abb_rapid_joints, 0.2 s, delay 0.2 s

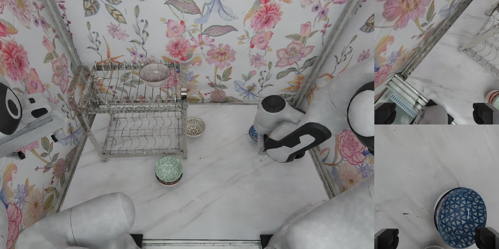R joints 19 0 -18 -156 -52 166 17, 422 -267 142, 26 -18 -95, 94 -16 29, 76. L joints 25 -58 11 -157 9 99 34, 201 470 386, 0 0 -100, 64 -77 0, 78. Camera -129 54 880, 64 0 -77, 0 -100 0
T_ROB_R: MoveAbsJ [19.5,-0.4,-17.9,-156.3,-51.7,166.2,16.6], vmax, fine, tool0;
T_ROB_R: g_MoveTo 75.7;
T_ROB_L: MoveAbsJ [24.6,-58.4,11.2,-156.9,9.5,98.8,34.2], vmax, fine, tool0;
T_ROB_L: g_MoveTo 78.0;

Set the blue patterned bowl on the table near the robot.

T_ROB_R: MoveAbsJ [18.9,1.0,-18.4,-154.2,-52.5,164.0,18.8], vmax, fine, tool0;
T_ROB_R: g_MoveTo 77.6;
